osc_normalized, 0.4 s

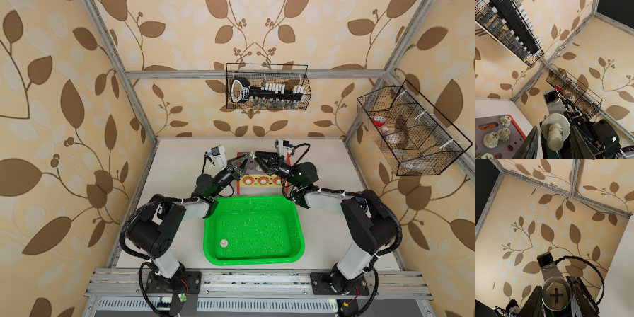R 374 -4 297, 41 87 28, 39 12 -91, 30. L 366 33 296, 57 -74 36, -71 -23 67, 34. Camera -112 57 875, 63 2 -77, 1 -100 -1

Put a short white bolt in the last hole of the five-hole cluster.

[0.002, -0.016, 0.004, 0.002, 0.005, -0.001, 1.00, -0.133, 0.181, -0.110, 0.110, 0.068, 0.043, 0.27]
